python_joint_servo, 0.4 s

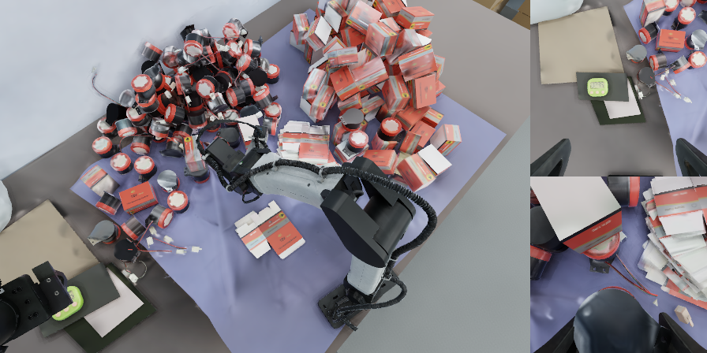R joints 20 103 66 -35 31 61, 385 -180 65, 42 -39 -82, -71 -71 -2, 66. L joints 13 77 97 -83 5 12, 278 279 299, 46 1 -89, 0 -100 -2, 94. Camera 54 0 800, 37 -23 -90, -53 -85 0
right.servo_j([0.349, 1.805, 1.154, -0.614, 0.536, 1.056])
right.gripper.move(0.066)
left.servo_j([0.228, 1.348, 1.696, -1.447, 0.090, 0.212])
left.gripper.move(0.094)

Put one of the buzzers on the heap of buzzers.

right.servo_j([0.351, 1.860, 1.092, -0.538, 0.557, 1.053])
right.gripper.move(0.060)
